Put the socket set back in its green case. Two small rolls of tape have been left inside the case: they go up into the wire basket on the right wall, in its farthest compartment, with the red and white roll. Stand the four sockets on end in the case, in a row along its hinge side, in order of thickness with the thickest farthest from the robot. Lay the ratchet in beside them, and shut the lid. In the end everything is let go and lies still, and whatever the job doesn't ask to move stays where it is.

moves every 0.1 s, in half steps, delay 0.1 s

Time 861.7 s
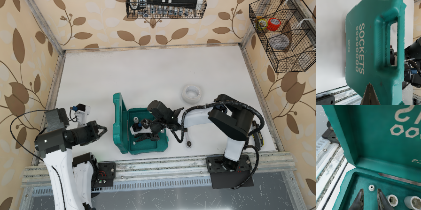C561 R475712324422554468462500592019 L448680323555568549575434508000

R526482506493516485500
R531494508492526479500
R537502511490534473500
R547506514488542469508
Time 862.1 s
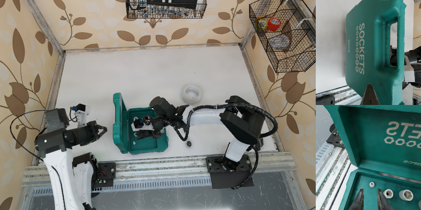C561 R478706325422557472468502595019 L448680323555568549575434508000

R555510514487548465508
R559514512485554463508
R563516513485556463500
R565520515485558463505
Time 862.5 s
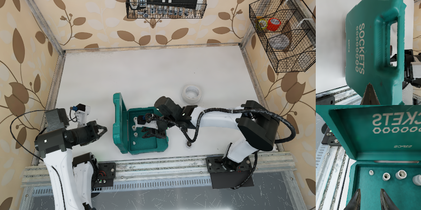C561 R485703326425564485489510599029 L448680323555568549575434508000

R569522515485560463500
R571524515485560465506
R575524514485562465500
R577526516486562467506
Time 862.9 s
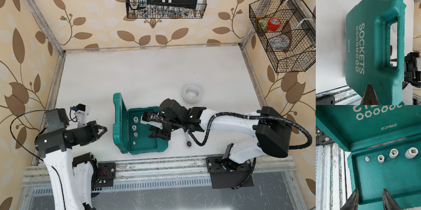C561 R493702328432573499515516598035 L448680323555568549575434508000

R577524516488562467500
R579526516490564469505
R581526516492564469500
R583528514492564471506
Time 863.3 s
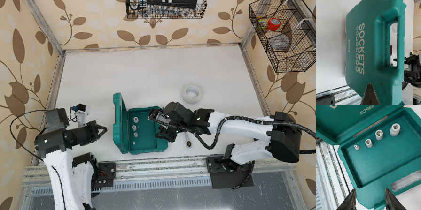C561 R502702328441580511541518590041 L448680323555568549575434508000

R585528516494566471500
R585530516496566474505
R585528516498566474500
R587528517500566474500
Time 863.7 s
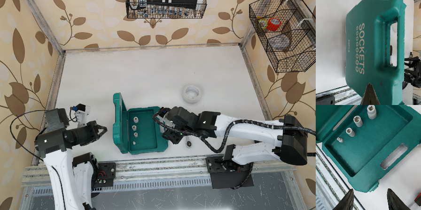C561 R512703328453586522564516575047 L448680323555568549575434508000

R587528517502568476500
R589528517504568476500
R589530517506568478500
R587528517508566479500
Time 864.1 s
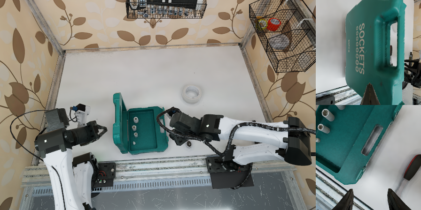C561 R521705329468590531583511554047 L448680323555568549575434508000

R583526516507564481500
R577522518509558483500
R571520517511552483500
R563518517511544485500
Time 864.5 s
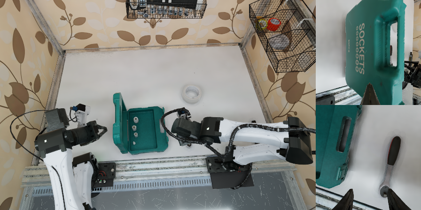C561 R530708329482591537595506532047 L448680323555568549575434508000

R555514514511536485500
R545512515511528487500
R539510513511522487500
R533510513511516487500
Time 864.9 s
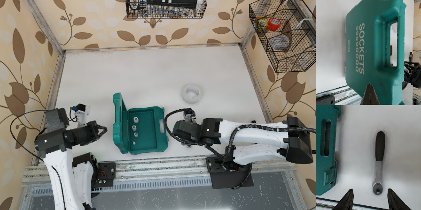C561 R534709329488591539598505520047 L448680323555568549575434508000

R529508512511512487500
R527508514511508487500
R525508514511506487500
R525508512511506487500
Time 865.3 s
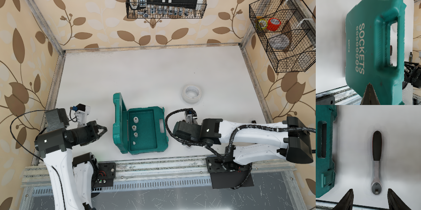C561 R535709329489591540598504517047 L448680323555568549575434508000

R521506512509506489500
R513504509507504492500
R508500507504502494500
R504500502
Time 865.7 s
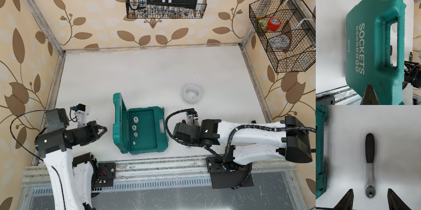C561 R537710331495590544599499515047 L448680323555568549575434508000

hold
hold
hold
hold
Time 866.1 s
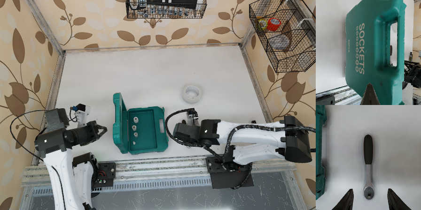C561 R537710331495589545599498515047 L448680323555568549575434508000

R495520520
R491542539
R491542539
R481540539498492504495
R471532536499488510495
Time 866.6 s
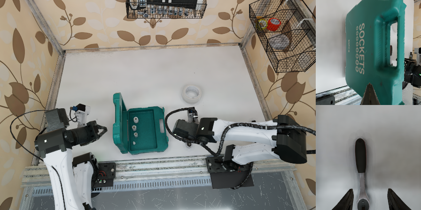C561 R539716336500590545599494512046 L448680323555568549575434508000

R471536536499490510500
R474532530497490508500
R472526522499490510500
R475522516499492510500
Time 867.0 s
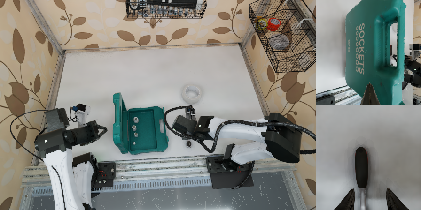C561 R538722341499590544599494514044 L448680323555568549575434508000

R479522510499492510500
R481520509497494508500
R483514507497496508500
R484514505497496508500
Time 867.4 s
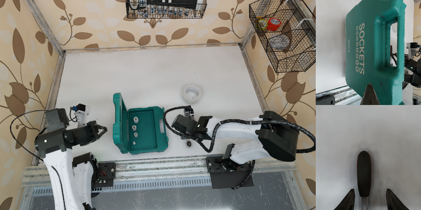C561 R537725342497590544599495515044 L448680323555568549575434508000

R486516503498496506500
R488518501498496506500
R488514501498496506500
R488508501498496506500
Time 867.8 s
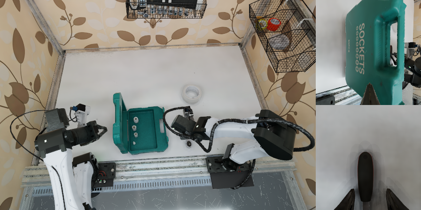C561 R537727342497590544599495515044 L448680323555568549575434508000

R488504501498496506500
R488504501498496506500
R490504501498496506500
R490504499498496506500
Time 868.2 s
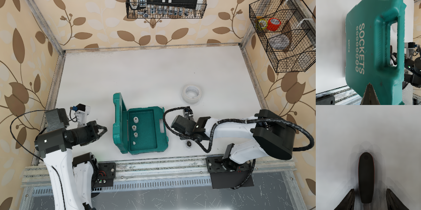C561 R536727342496589545599496516044 L448680323555568549575434508000

R492502499
R494502500
hold
hold
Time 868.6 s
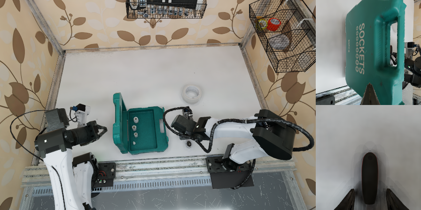C561 R535727342494590544599499517044 L448680323555568549575434508000

hold
hold
hold
R502498500500502500493
R502498500500502500493
